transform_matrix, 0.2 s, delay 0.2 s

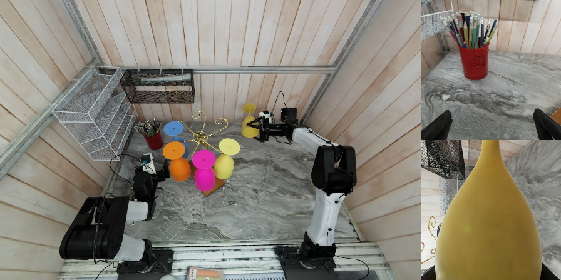R 508 -144 196, 23 95 -23, 7 -25 -97, 82. L 373 313 117, 97 5 -23, 7 -100 6, 93. Camera -51 62 801, 63 -1 -77, -2 -100 0
right matrix: 0.969 0.072 0.235 0.508 -0.211 -0.249 0.945 -0.144 0.127 -0.966 -0.226 0.196; gripper: 0.082
left matrix: 0.228 0.069 0.971 0.373 0.072 -0.996 0.054 0.313 0.971 0.057 -0.232 0.117; gripper: 0.093

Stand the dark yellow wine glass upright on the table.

right matrix: 0.935 -0.301 0.188 0.500 -0.239 -0.143 0.960 -0.162 -0.263 -0.943 -0.205 0.203; gripper: 0.077
